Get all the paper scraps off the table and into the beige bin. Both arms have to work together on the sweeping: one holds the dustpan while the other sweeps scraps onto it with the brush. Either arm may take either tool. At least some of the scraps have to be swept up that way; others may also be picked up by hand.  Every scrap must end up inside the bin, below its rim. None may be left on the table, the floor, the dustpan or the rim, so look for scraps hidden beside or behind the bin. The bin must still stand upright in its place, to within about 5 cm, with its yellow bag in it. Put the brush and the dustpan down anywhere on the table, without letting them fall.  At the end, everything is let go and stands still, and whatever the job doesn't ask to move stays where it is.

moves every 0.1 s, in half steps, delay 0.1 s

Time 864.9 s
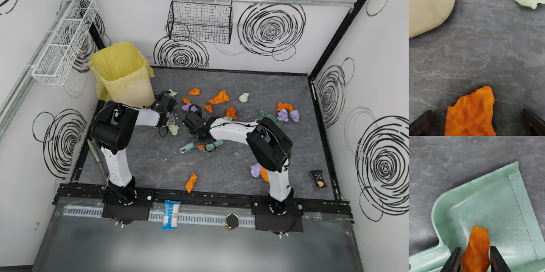C561 R494729372492593536597500523027 L445735403485582556596499527092

R498496502 L500506494
R498496502 L498506494
L498506494
L498506494
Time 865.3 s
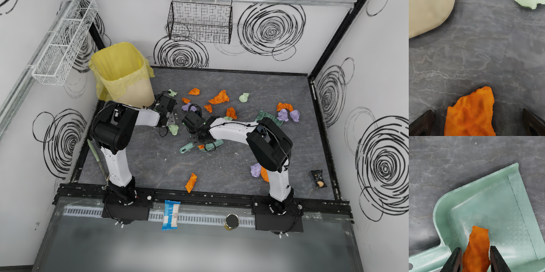C561 R493729372492593536597500523027 L445735404485582556596499526092

L498506494
R502500500500500500540 L498506494496500502460
R504502498500500500540 L498506494496500502460
R512498491498500496540 L500506494496500500460
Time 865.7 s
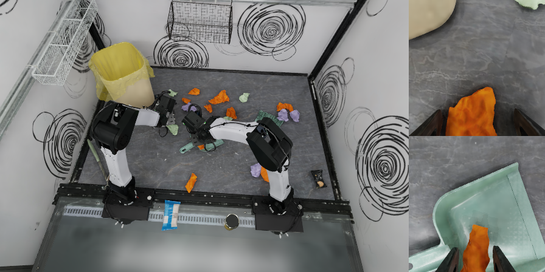C561 R494729372492593536597500523049 L444735404485581556596500527063

R517496487496498492521 L502506494496500500460
R514458503500500496516 L502506492496500500460
R509418526504500504507 L501508490494500500460
R530412567510506507500 L495510476488500503460
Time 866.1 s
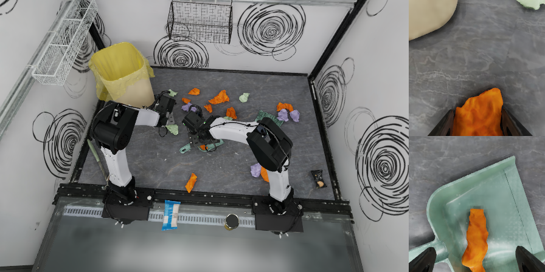C561 R495727372494594534597497523085 L444735404485581556596500527049

R561424597512510507500 L490510464480500507490
R600454619510516503500 L490462466482500507490
R617478630508518502500 L490414468484500507490
R617486634508518502500 L491354476494504508490
